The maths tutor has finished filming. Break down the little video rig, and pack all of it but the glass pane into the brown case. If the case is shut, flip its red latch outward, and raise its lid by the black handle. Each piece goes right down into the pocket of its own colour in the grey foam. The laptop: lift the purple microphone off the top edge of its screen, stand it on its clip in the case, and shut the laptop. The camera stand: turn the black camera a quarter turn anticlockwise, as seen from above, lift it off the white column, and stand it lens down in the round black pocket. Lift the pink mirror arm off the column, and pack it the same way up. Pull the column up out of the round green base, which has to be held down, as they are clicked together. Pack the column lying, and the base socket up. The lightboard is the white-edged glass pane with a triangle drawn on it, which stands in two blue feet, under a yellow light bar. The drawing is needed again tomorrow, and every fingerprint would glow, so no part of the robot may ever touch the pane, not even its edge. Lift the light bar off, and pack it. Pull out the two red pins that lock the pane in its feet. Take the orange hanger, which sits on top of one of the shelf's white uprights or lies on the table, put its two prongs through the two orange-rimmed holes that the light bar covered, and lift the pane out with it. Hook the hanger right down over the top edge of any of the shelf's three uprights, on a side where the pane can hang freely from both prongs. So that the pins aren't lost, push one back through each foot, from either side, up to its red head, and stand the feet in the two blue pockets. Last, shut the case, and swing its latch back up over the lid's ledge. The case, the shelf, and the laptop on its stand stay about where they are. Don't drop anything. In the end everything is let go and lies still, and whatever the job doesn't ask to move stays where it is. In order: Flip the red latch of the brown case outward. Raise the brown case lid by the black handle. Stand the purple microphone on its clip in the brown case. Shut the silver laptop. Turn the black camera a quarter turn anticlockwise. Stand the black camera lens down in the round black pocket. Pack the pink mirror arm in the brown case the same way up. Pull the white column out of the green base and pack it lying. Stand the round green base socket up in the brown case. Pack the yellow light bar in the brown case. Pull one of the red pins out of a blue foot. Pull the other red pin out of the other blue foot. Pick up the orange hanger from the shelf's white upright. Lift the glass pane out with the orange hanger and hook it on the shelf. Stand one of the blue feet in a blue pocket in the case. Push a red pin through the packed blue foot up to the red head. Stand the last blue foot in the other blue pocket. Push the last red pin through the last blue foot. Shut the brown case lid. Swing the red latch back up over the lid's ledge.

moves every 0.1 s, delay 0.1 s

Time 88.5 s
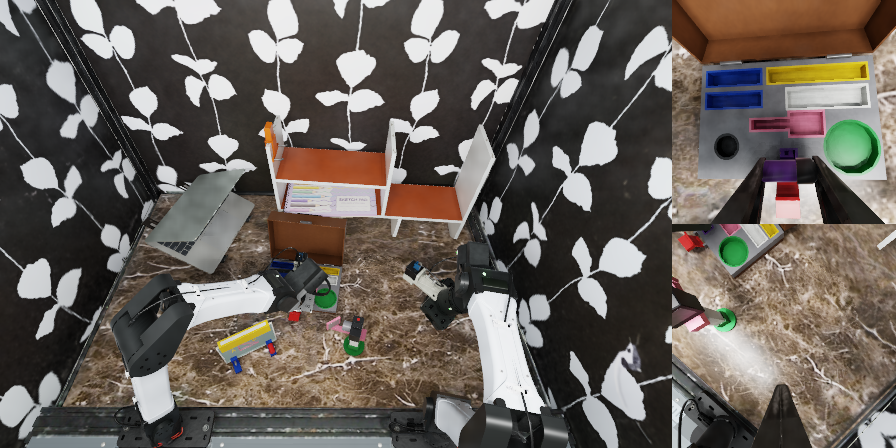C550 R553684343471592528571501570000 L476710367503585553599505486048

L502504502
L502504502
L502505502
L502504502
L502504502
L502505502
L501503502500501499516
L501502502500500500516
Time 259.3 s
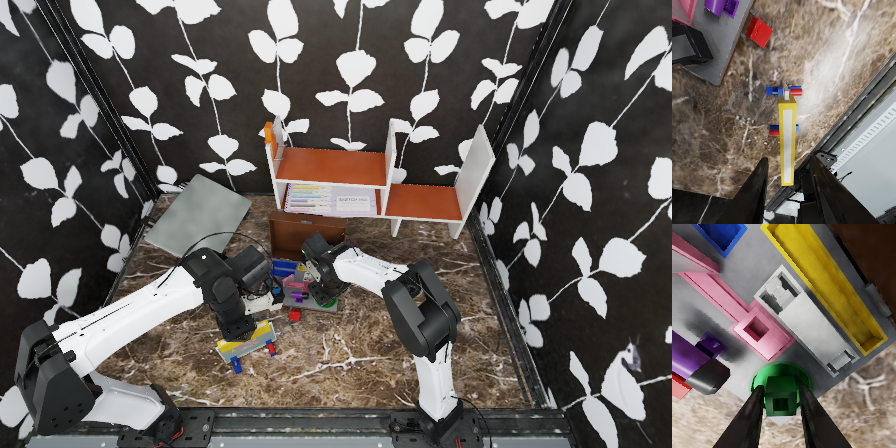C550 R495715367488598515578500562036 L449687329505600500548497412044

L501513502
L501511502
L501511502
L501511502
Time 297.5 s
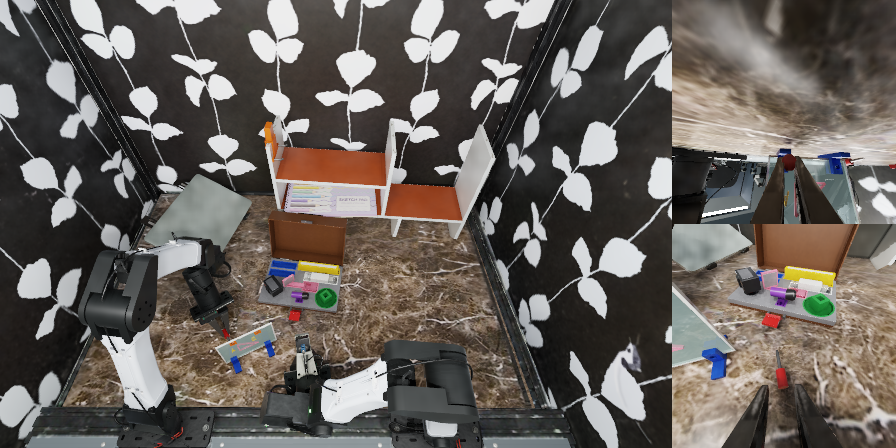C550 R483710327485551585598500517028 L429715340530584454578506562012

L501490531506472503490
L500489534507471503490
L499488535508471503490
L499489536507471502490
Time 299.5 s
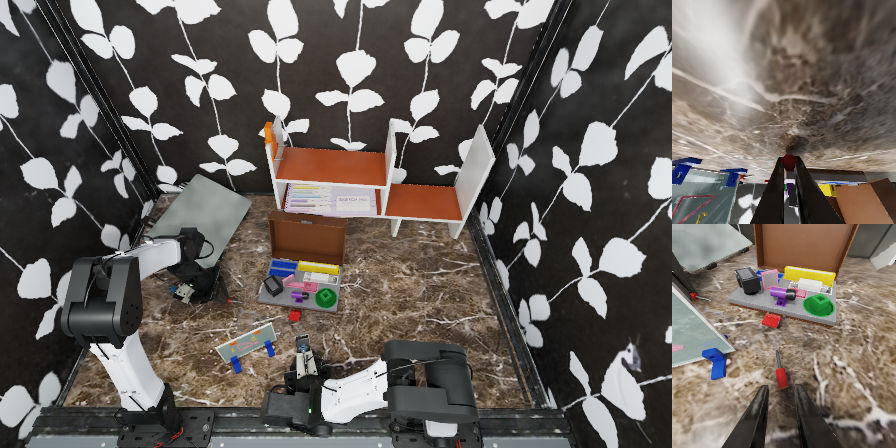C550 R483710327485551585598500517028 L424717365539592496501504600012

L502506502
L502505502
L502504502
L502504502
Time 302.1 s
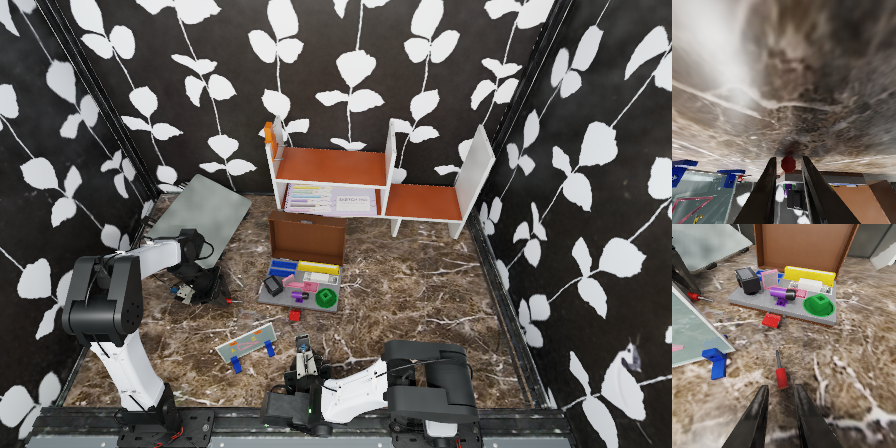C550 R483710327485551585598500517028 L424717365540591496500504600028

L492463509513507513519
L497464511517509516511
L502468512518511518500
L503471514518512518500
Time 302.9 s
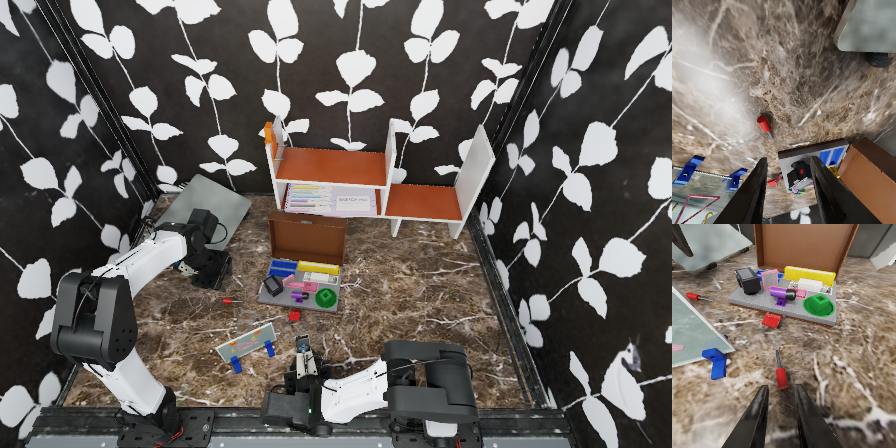C550 R483710327485551585598500517028 L427702372516598514523483596046

L504458529524511519500
L505455530524511519500
L506454530524511518500
L507451532525511518500
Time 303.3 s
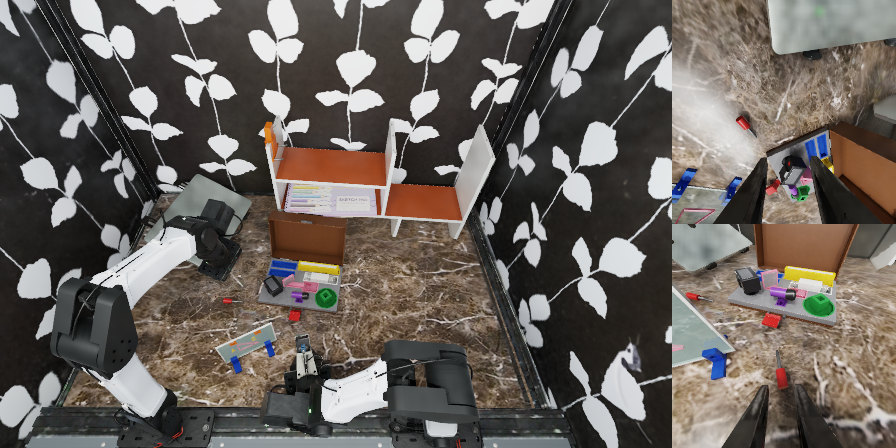C550 R483710327485551585598500517028 L431693378503596529540472587046

L507449533525511518500
L508446534526512518500
L509444535526512518500
L510445535526511518500
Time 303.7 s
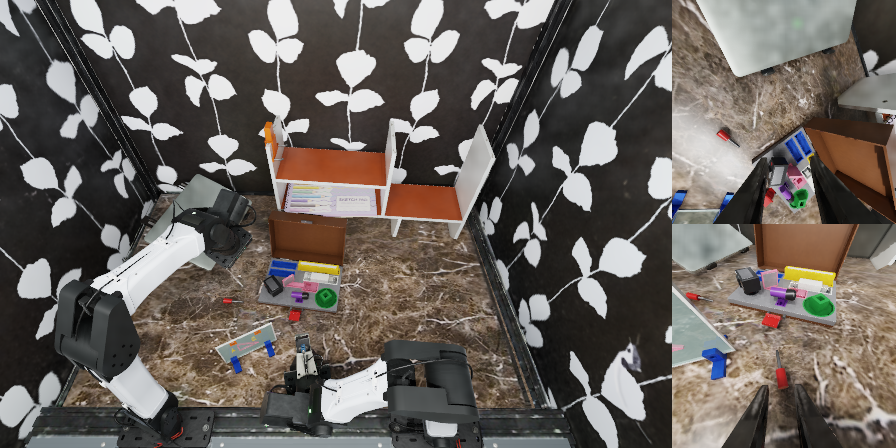C550 R483710327485551585598500517028 L436682386494588546557465574046

L512445535526511518500
L513446536526511518500
L513447537525511518500
L514448537525511517500
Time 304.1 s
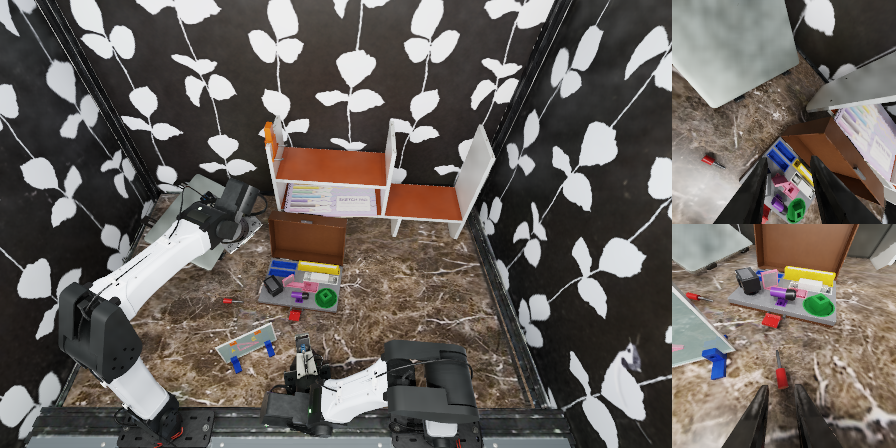C550 R483710327485551585598500517028 L441668394489576565573462557046

L515447536526511517500
L515445535526511517500
L516443535527511517500
L516442535527511516500
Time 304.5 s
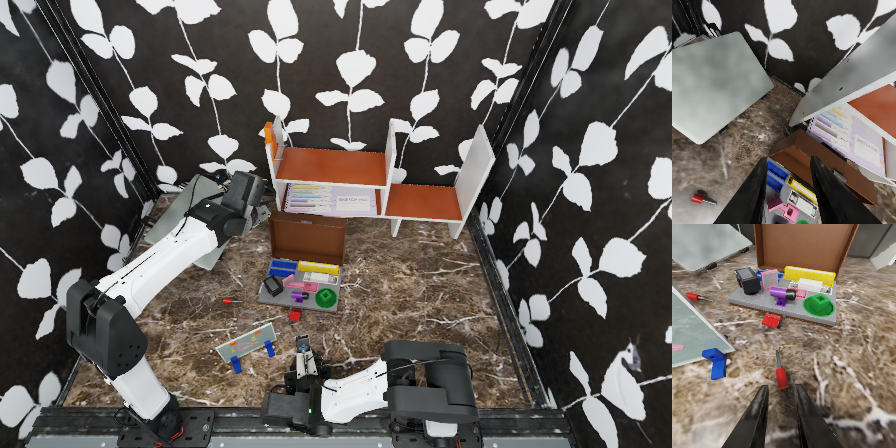C550 R483710327485551585598500517028 L446658402489561578586466538046

L516443533528511515500
L516443531528511515500
L517443530528511515500
L516445528528511515500
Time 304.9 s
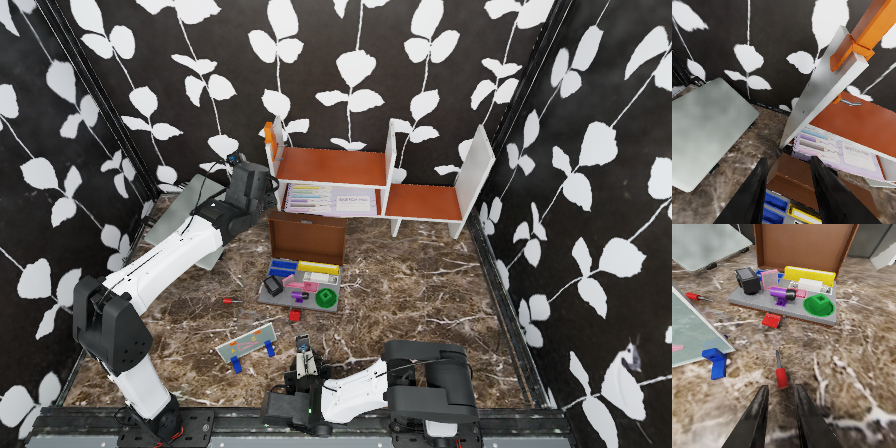C550 R483710327485551585598500518028 L451647411493543590595475520046

L516447526528512514500
L516449524528512514500
L515452522528513513500
L510465518522510511500
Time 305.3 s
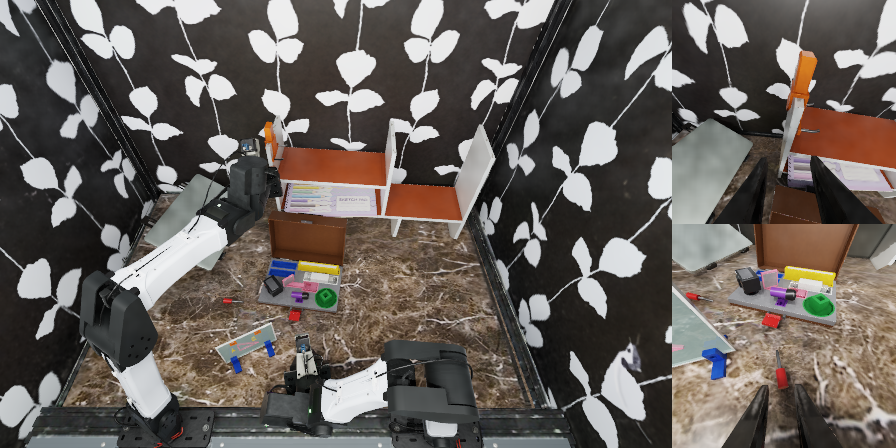C550 R483710327485551585598500518028 L457637418500524597599489503046

L503477514517506508500
L500484511513504505500
L500488510511503504500
L500489507509502502500
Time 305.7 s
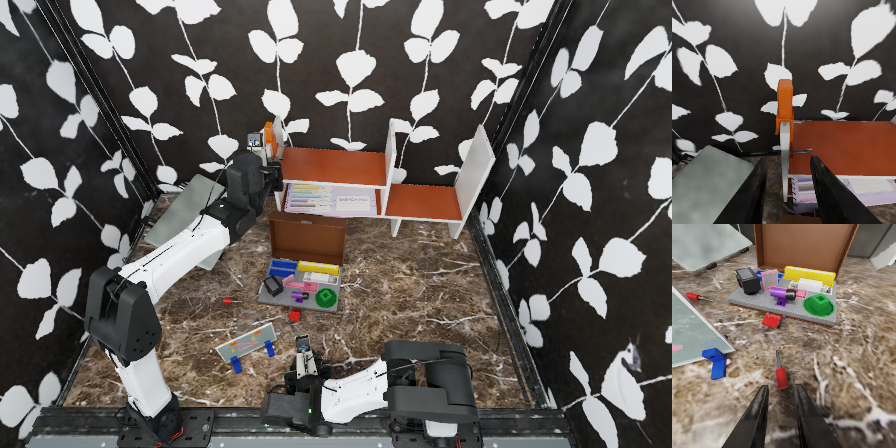C550 R483710327485551585598500518028 L458634422505513599600499495046

L499489504508502500500
L499488502507501499500
L498488501507501498500
L498488501507500497500
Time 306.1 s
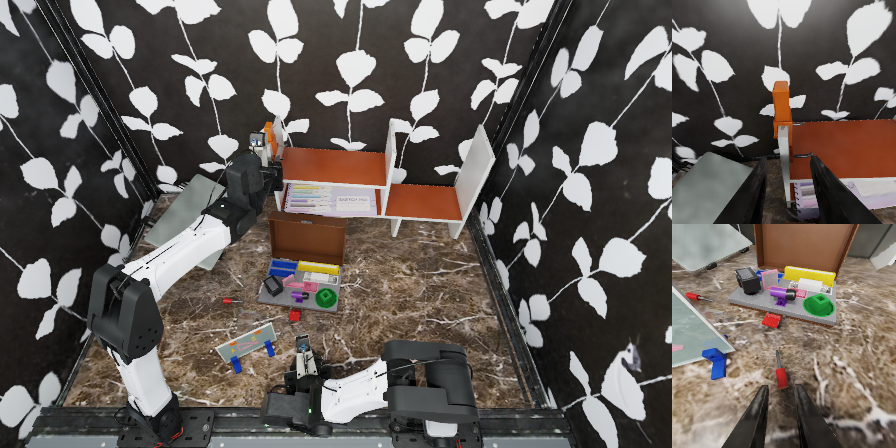C550 R483710327485551585598500518028 L458634424507512599600502493046

L498488500507500497500
L498488500506500497500
L499488500505500498500
L499489499504500498500
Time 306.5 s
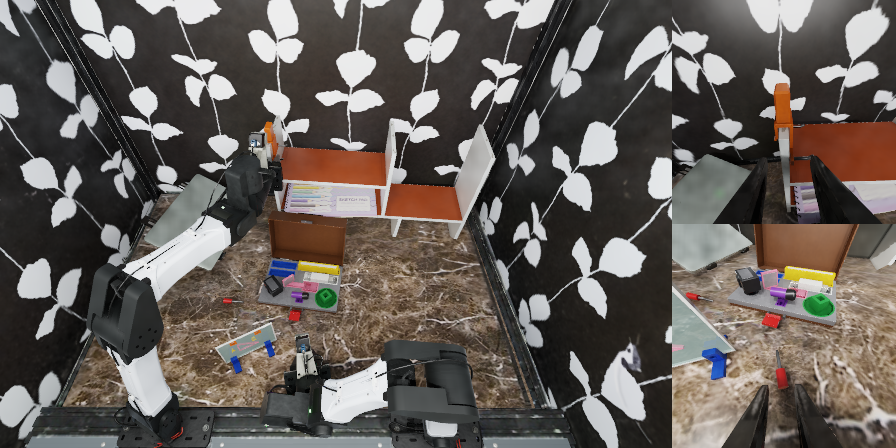C550 R483710327485551585598500518028 L458634424507509599600501493046

L499493499
L499496499
L499498499
hold
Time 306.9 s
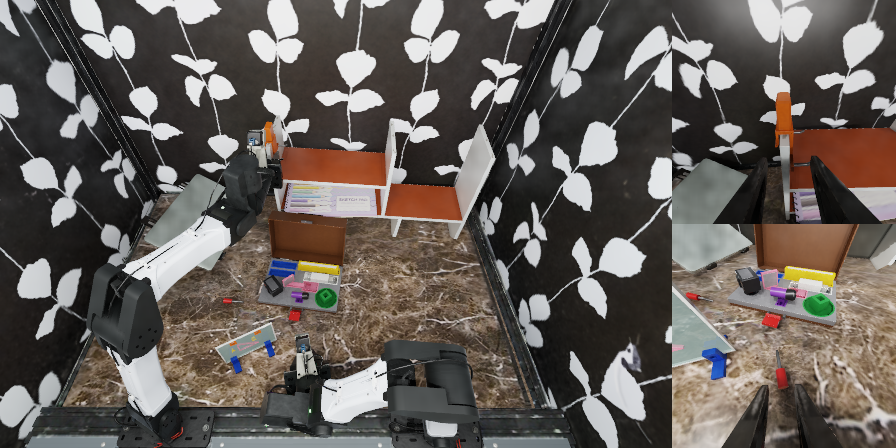C550 R483710327485551585598500518028 L458632424507505600600500493046

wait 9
L499496508
L499494516501501499500
L499492519
L502495522
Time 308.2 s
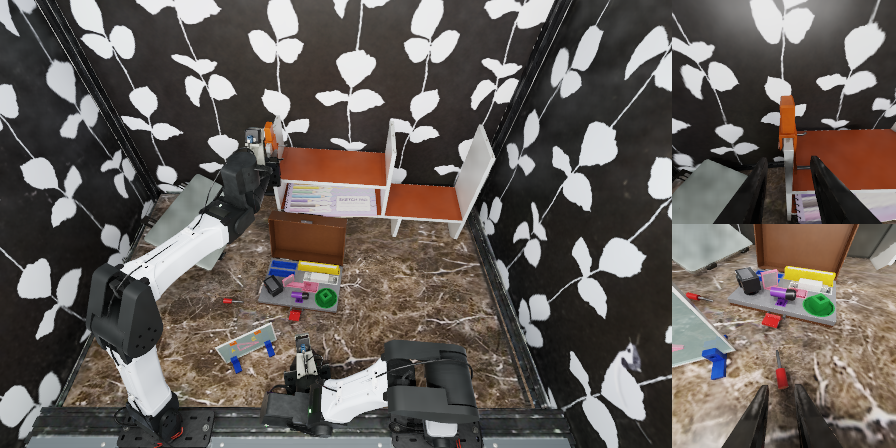C550 R483710327485551585598500518028 L457629426507505600600500493046

L506506522
L508511521
L508512519
L506509518
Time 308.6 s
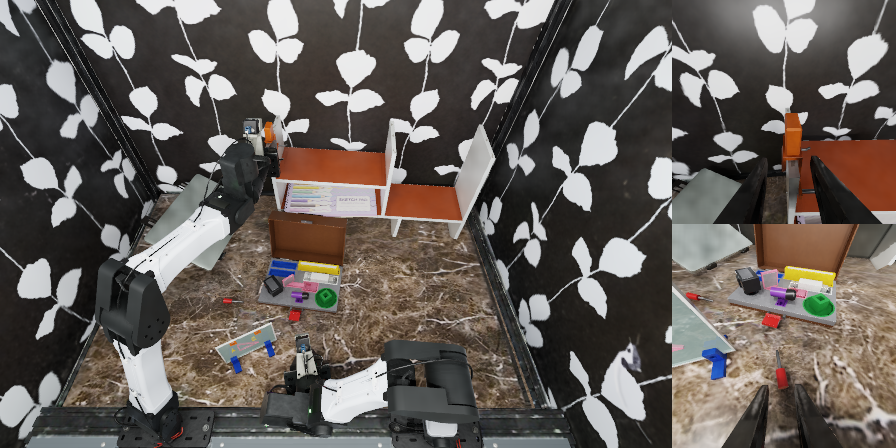C550 R483710327485551585598500518028 L456627430508503600600499493046

L505507515499501500500
L505507515
L505508515
L506508515
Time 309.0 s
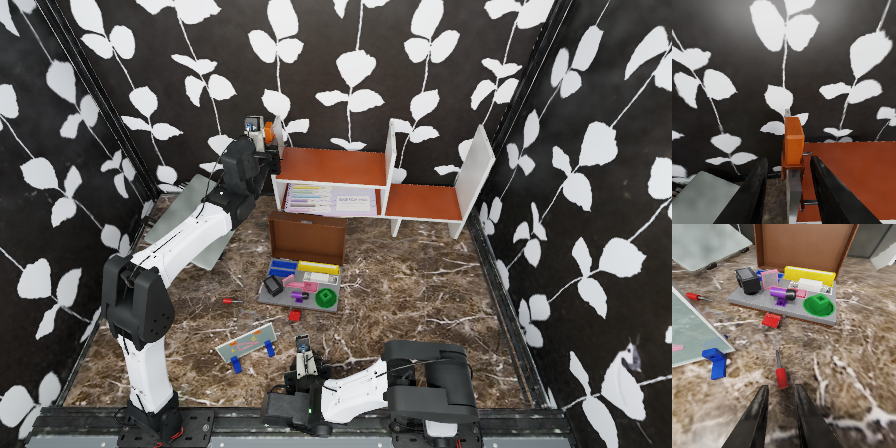C550 R483710327485551585598500518028 L457627433508504600600499492046

L506509512
L505509510
L505508509
L505508509
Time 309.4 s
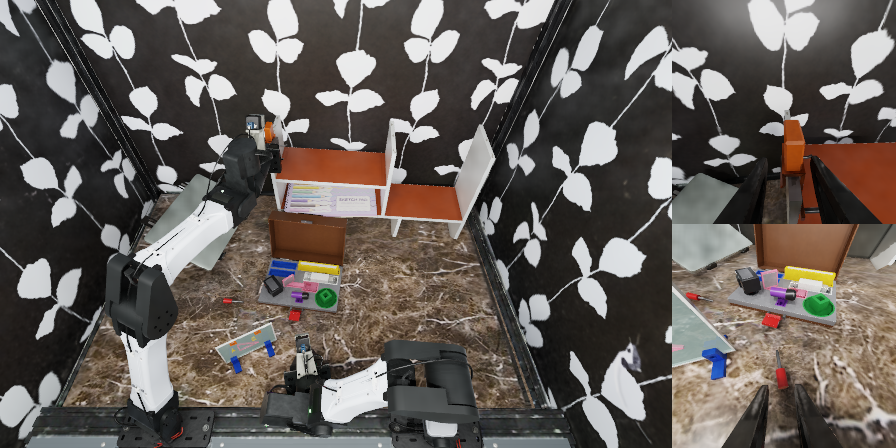C550 R483710327485551585598500518028 L457628434508504600600499492046

L504508509
L504508507
L502506504
hold
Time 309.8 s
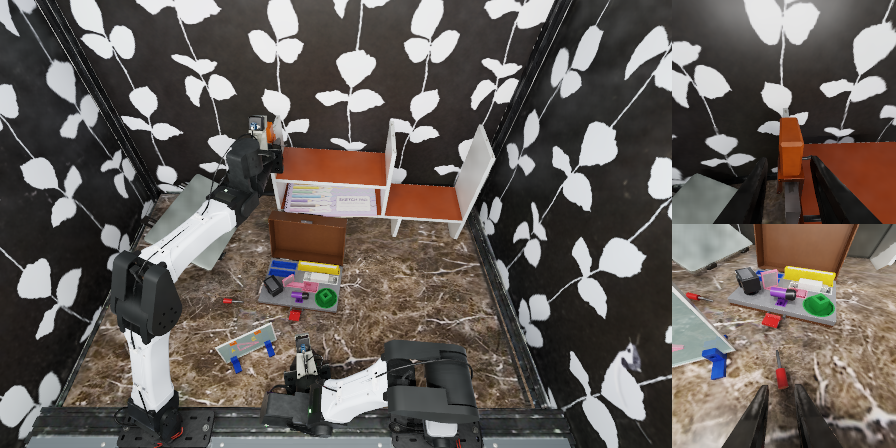C550 R483710327485551585598500518028 L458630436508505600600500492046

L500497499
L500496499
L500497499
L500497499
L500498499
L500498499
L500498499
L500498499
L500498500
L500498499
L500498499
hold
L500498500
L500498500
L500498500
L500498500
hold
L499498500501500499460
L499498500501500499460
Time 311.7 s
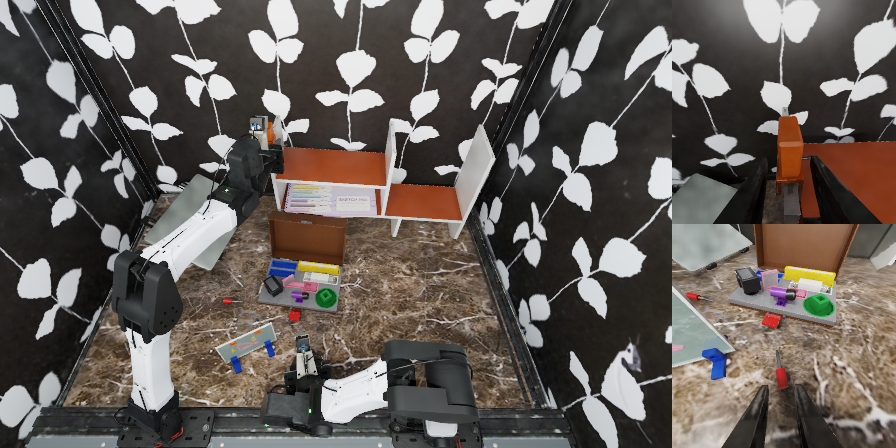C550 R483710327485551585598500518028 L458630436508505600600500492040

L500499500500500499467
L500499499500500500480
L500499499500500500480
L500499500500500500480
L500500500
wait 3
L500496500
L500493500
L500487498
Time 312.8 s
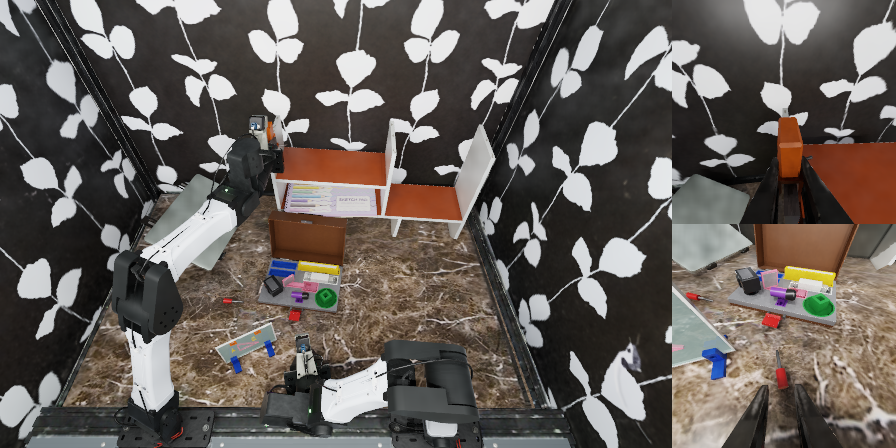C550 R483710327485551585598500518028 L458629436508504600600499492022

L500485497
L499485496
L499485496
L499492497
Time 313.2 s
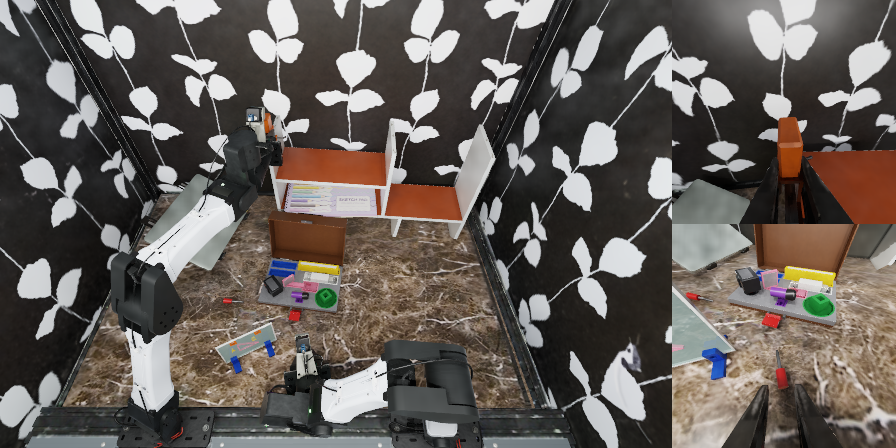C550 R483710327485551585598500518028 L458623436508502600600498492022

L499499498
L499507499497500501490
L500508499497500501490
L500506499
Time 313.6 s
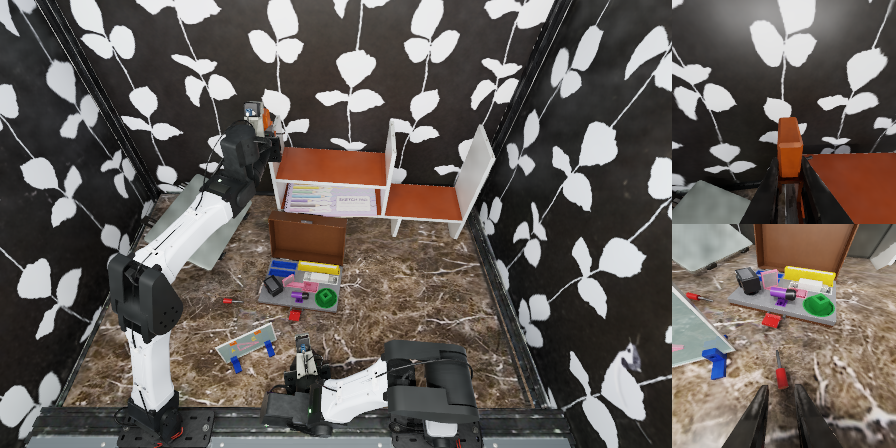C550 R483710327485551585598500518028 L458620435508503600600498492022

L500505499
L500504500
L500503500
L500502500
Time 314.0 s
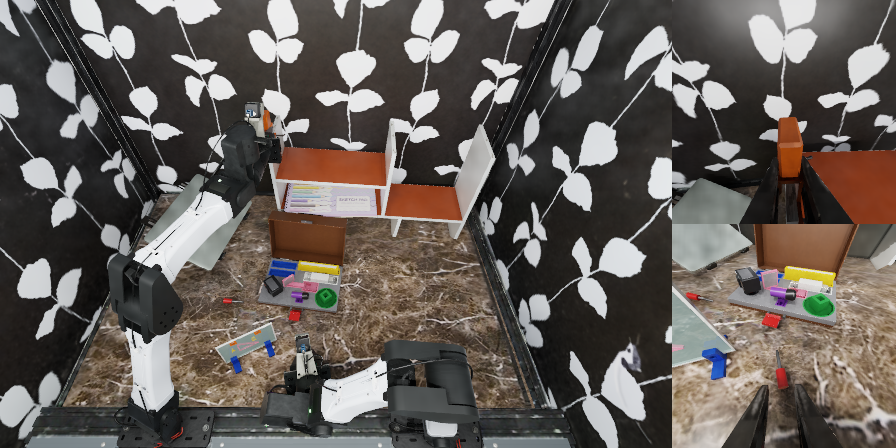C550 R483710327485551585598500518028 L458621435509504600600499492022

hold
R492492500501493502514 L500494486500501500490
R486485500503486505514 L501487473501502500490
R485485500503486505508 L500484472
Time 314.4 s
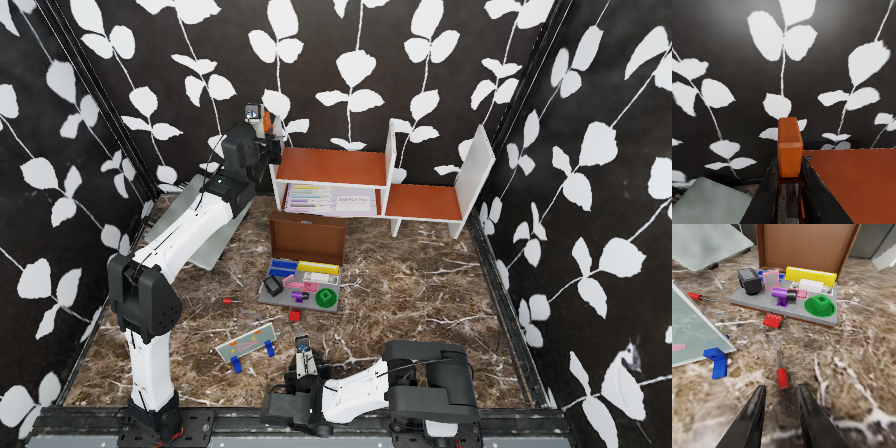C550 R483709327483550585598500520037 L458623434509506599600499491022

R482482500504484506500 L504479465503506500490
R480481501504483506500 L506483460503510500490
R483482501504483506500 L508493459501512502490
R485476501504480507500 L511497461501517502490
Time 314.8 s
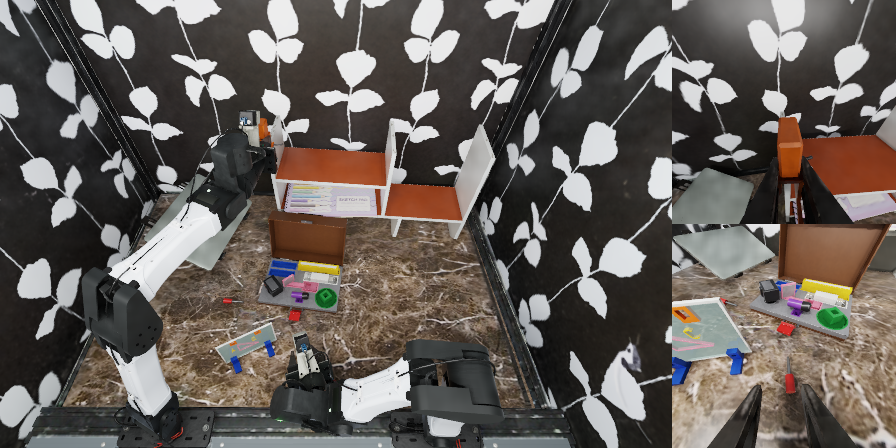C550 R480705327469547583594502534041 L457620423514507599599500486022

R487471500505476508500 L512499463501521503490
R490467500506473508500 L511505462500525505490
R487463500506471509500 L510507460500527505490
R484460498506471510500 L508509458499527505490
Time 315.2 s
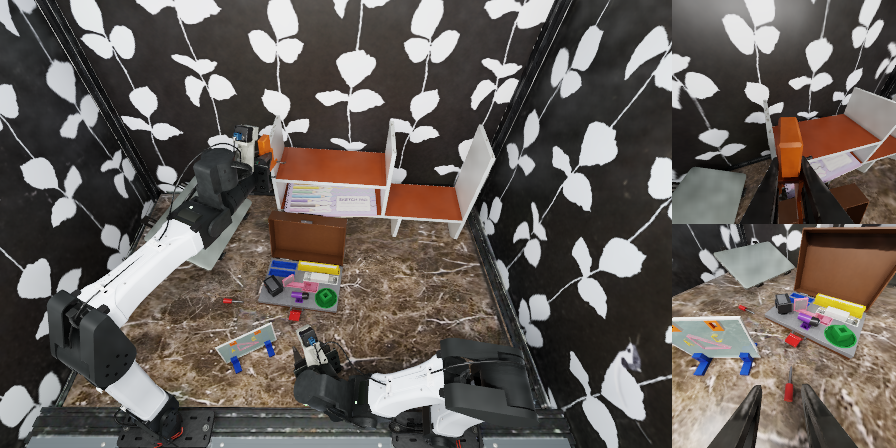C550 R481699329452542577586506551041 L460623410532511594595501468022

R483460497506471510500 L509512456499527506490
R484469494505475508500 L511510465499522505490
R485470493505476508500 L511513464499521505490
R486469493505476508500 L510516463499521505490
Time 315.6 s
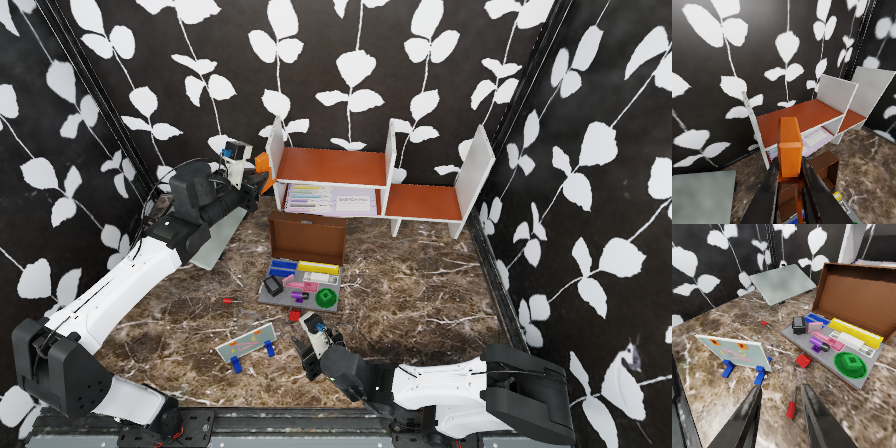C550 R480688331433534566573510568041 L460626398551514585585502448022

R489469494505478508500 L507518465498519505490
R489463494506478509500 L506516462499519505490
R488462493506477510500 L506515460499520505490
R489462494506478510500 L505516461499519504490
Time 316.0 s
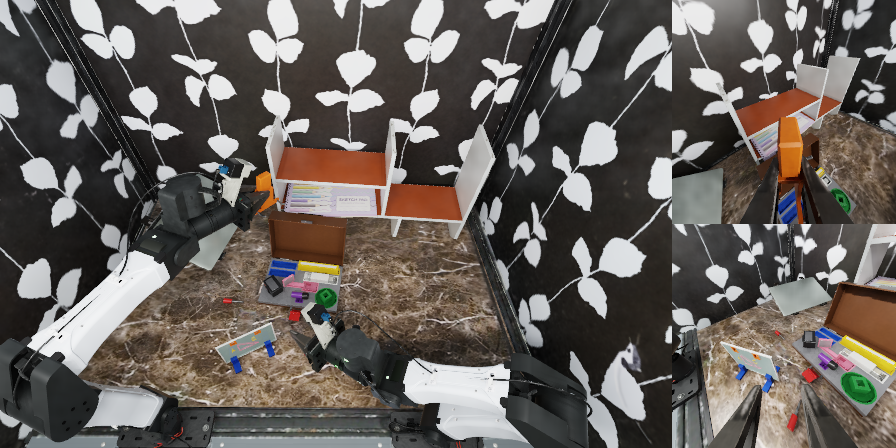C550 R479680332422527556561512578041 L461631387564519574575503434022

R488456495507478511500 L505516459499520504490
R487450496508477512500 L506518458499521505490
R487450496508478512500 L506519460498520505490
R488450495509478512500 L505519458498521505490
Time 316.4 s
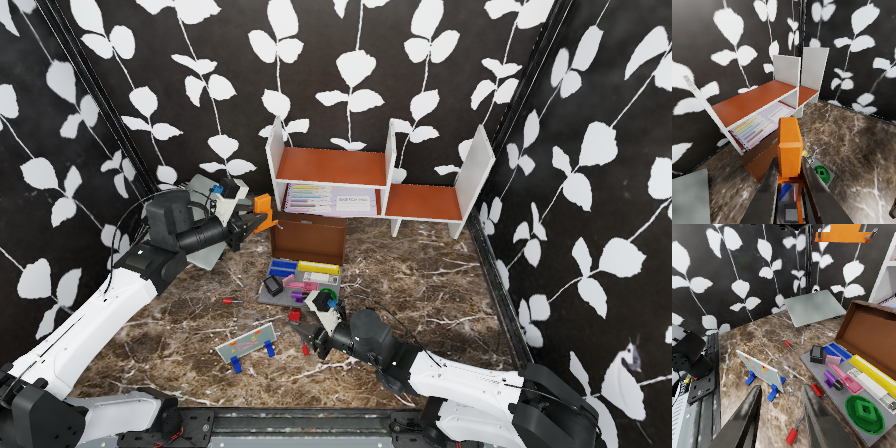C550 R479671334413519545548514587041 L461636375575523562563503422022

R489450494510477512500 L505521456498521504490
R490453495510479511500 L504520460498520504490
R489452497511478512500 L504520458497521504490
R489451496511476513500 L504520456497522504490
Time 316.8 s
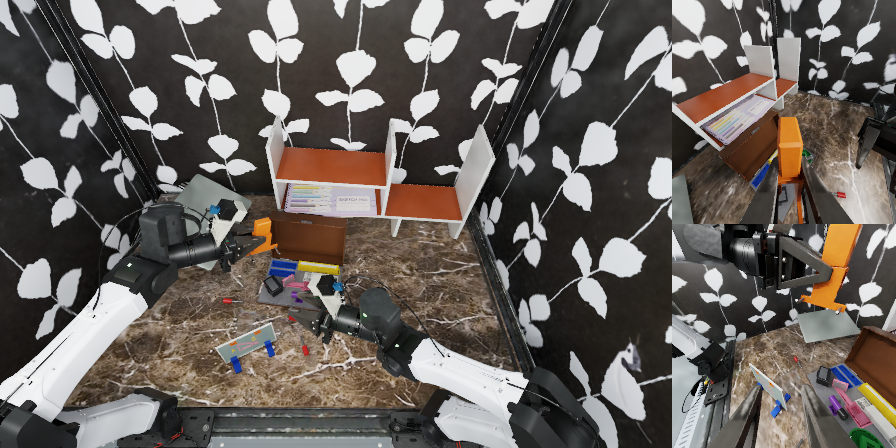C550 R478661336406509532533513593041 L462641363584527547548503412022

R491459496510480511500 L503518464497518503490
R492459494511480511500 L502517465497519503490
R492461493510480511500 L502515468498518503490
R493464496509481510500 L501514470498517503490
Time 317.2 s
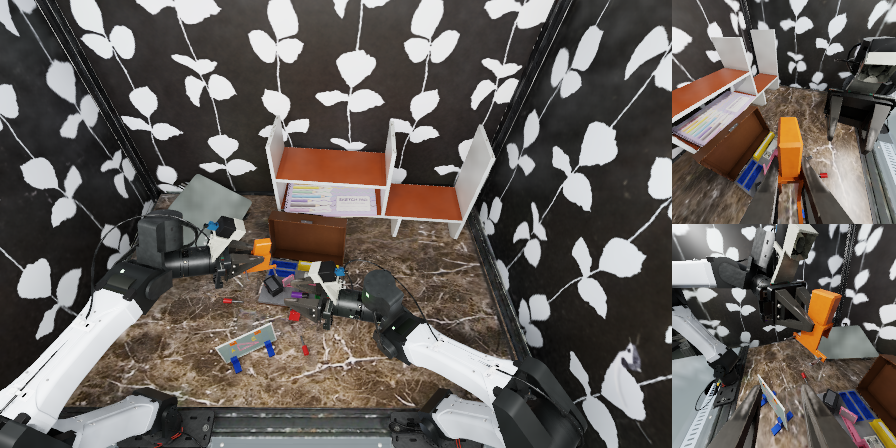C550 R476652337402500518518509598041 L462645353589531533534502406022

R493471498508485508500 L502512471498516502490
R494478498506488506500 L501509474498515501490
R494483500505490505500 L501506477498513501490
R495486503504492504500 L501504480499512500490
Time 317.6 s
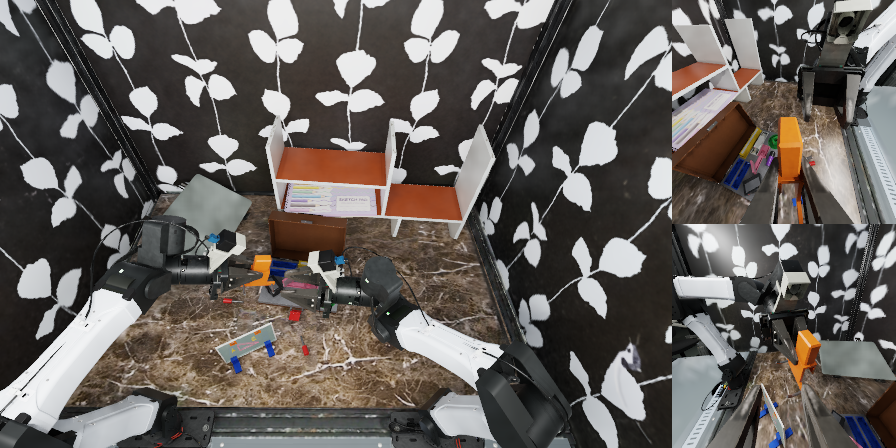C550 R474646338400494506506505600041 L462649346592535521522501402022

R496488504503494504500 L501502483499511500490
R496488503503495503500 L501500485499510499490
R496488503503495503500 L501499487499510499490
R497488503503496503500 L502498490499508499490
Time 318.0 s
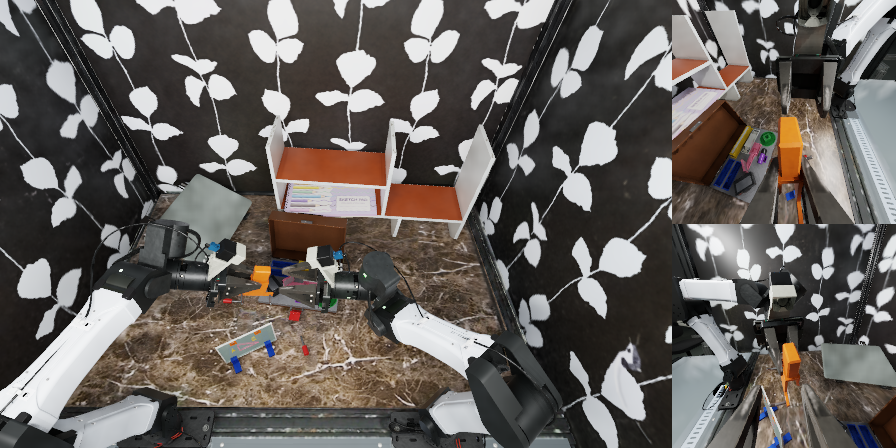C550 R473645340400492503502504600041 L462651342592537513514500401022

R498490502503496503500 L503495493499510498490
R499492501502497502500 L504493494499512498490
R498492500502497502500 L504492495499511498490
R498492501502497502500 L503493494499508498490
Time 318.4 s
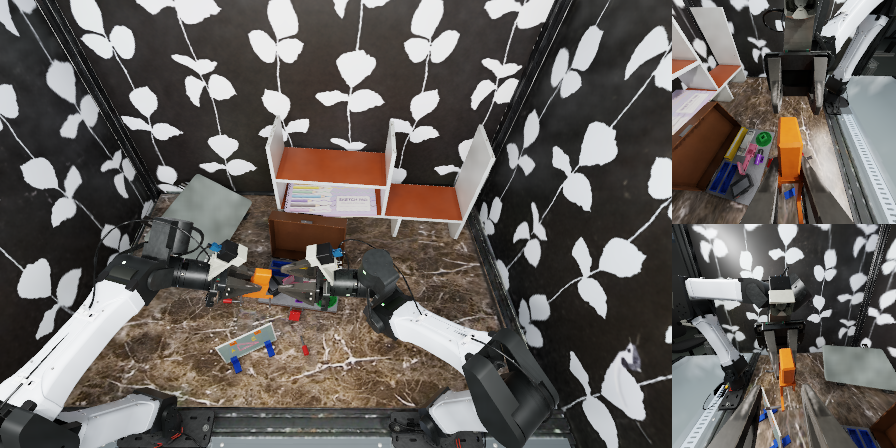C550 R473645340400492501501504600041 L462651341592538507508500400022

R498492501502497502500 L501494493499506497490
R499494500502498502500 L501494494499504497490
R500496499 L502493496499504497490
L502493497499503497490
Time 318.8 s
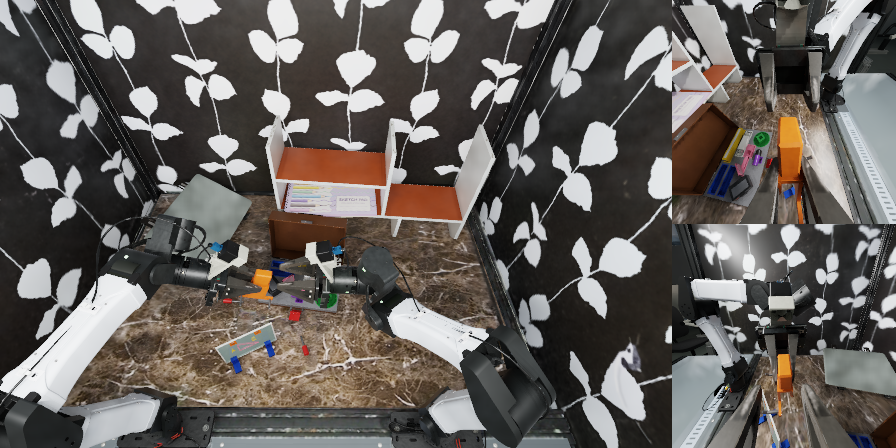C550 R472643340400490499499502600041 L462652340592538504505499400022

L502494497499503497490
L501497498499502498490
hold
hold
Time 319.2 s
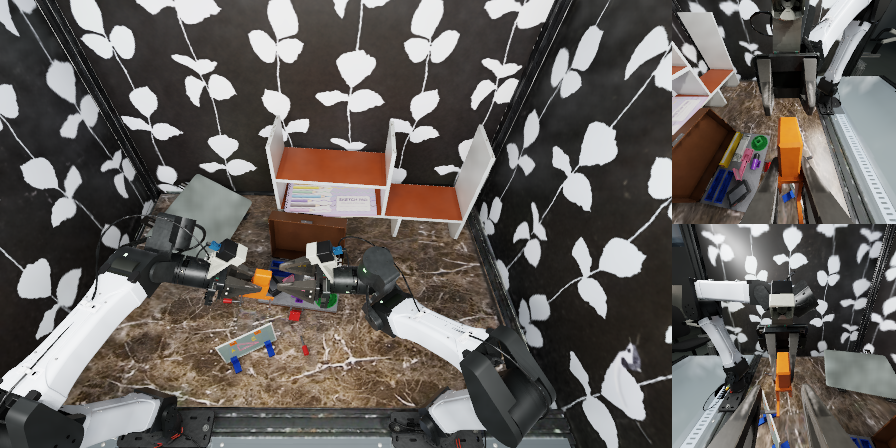C550 R472642340401490498498502600041 L463650340593536501502499400022

hold
hold
hold
R492501502499500503500
R486501503499499506500
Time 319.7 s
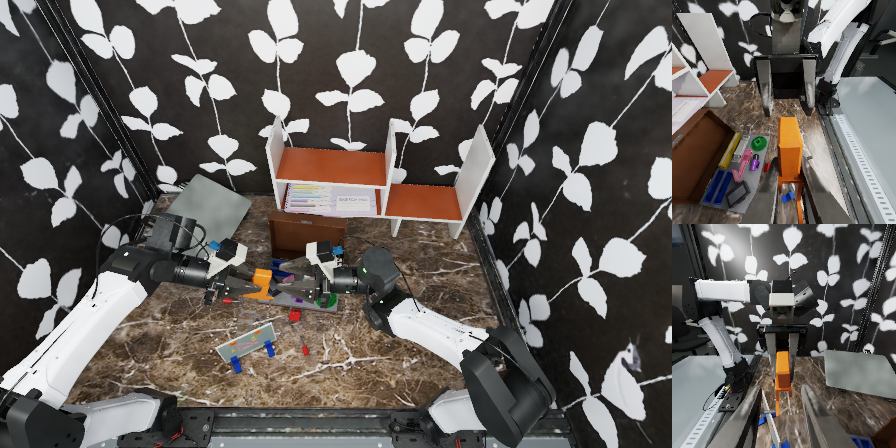C550 R472642340401489498498502600041 L463650339593536501502498400022

R486501503499499506500
R486496499500500505500
R488488497501501505500
R489487497502501504500
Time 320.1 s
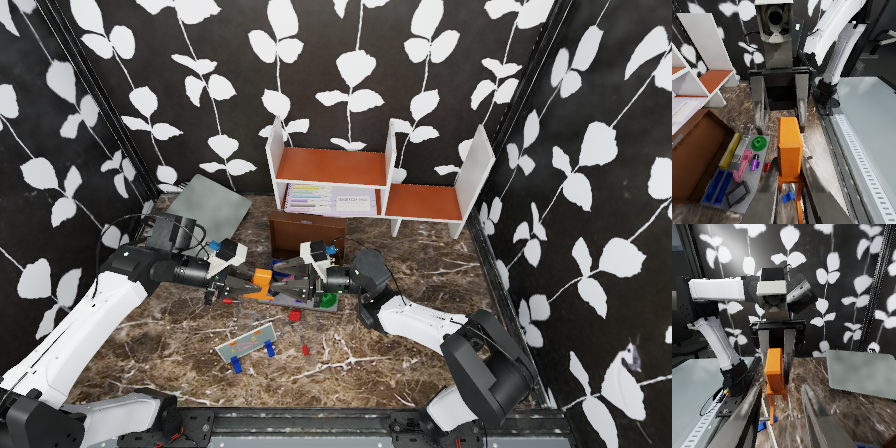C550 R468645342401487497497504600041 L463650339593536501502498400022

R489493499501501503500
R490498501
R490499500
R490497500
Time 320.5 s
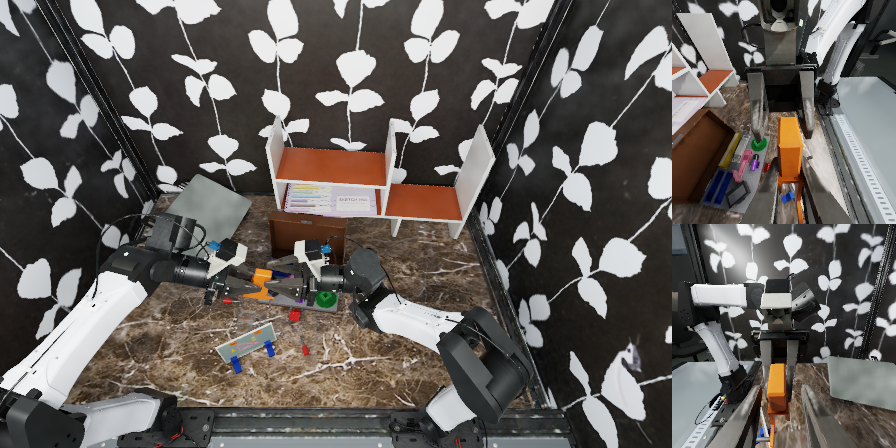C550 R465642341401484497496502600041 L463650339593536501502498400022

R491497499
R493499500
R495501500
R497502500
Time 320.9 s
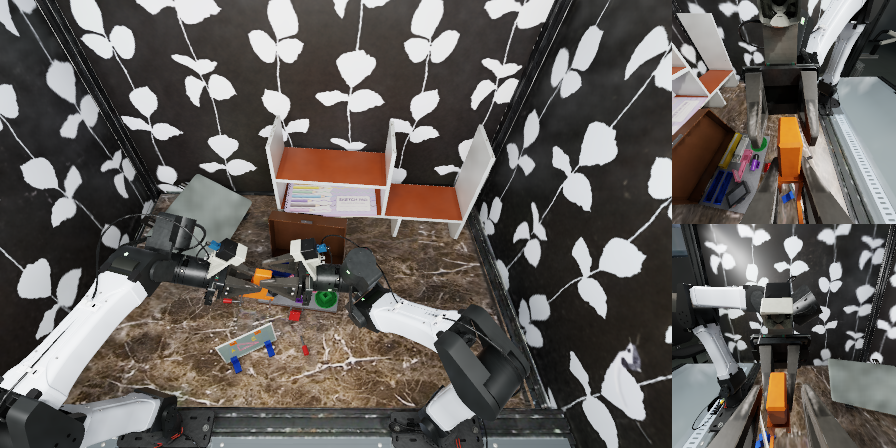C550 R464641341401483496496502600041 L463650339593536501502498400022

R497502499
R497502499
R497502499
R498502500
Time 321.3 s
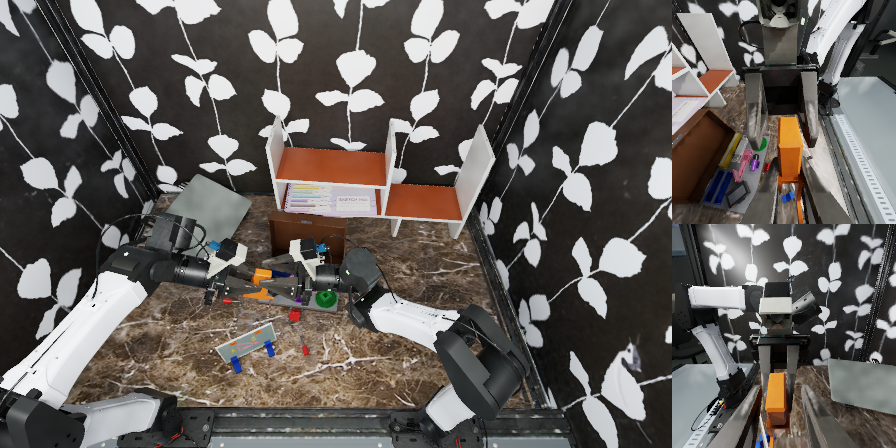C550 R463641341401483497496502600041 L463650339593536501502499400022

R499502500
R499502501
R499502500
hold
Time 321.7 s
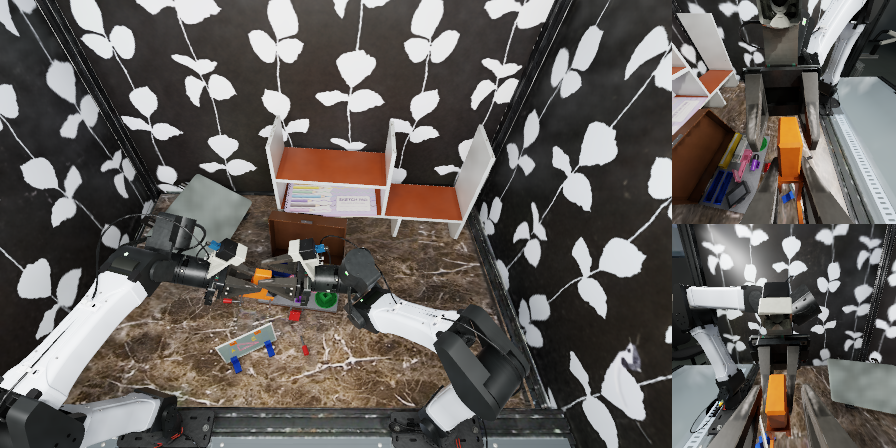C550 R463641341401483498497503600041 L463650339593536501502499400022

hold
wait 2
R500500498
R499500496
R499500496
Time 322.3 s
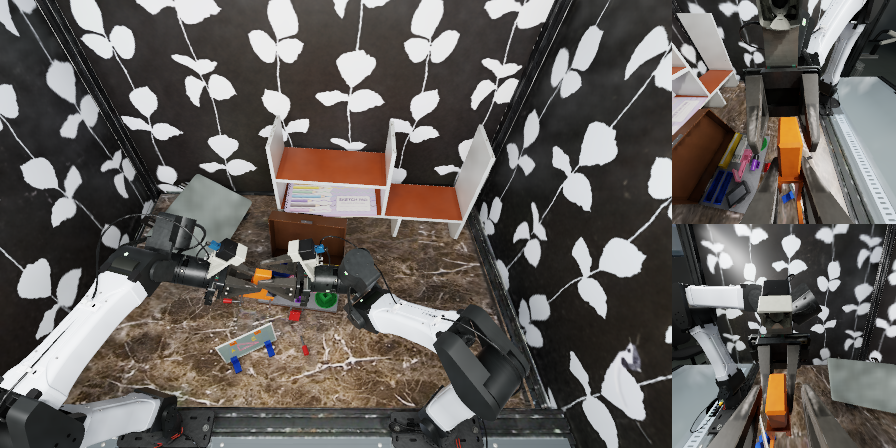C550 R463642341401484498497503600041 L463650339593536501502499400022

R500499497
R502499499
R502499499
R502499499
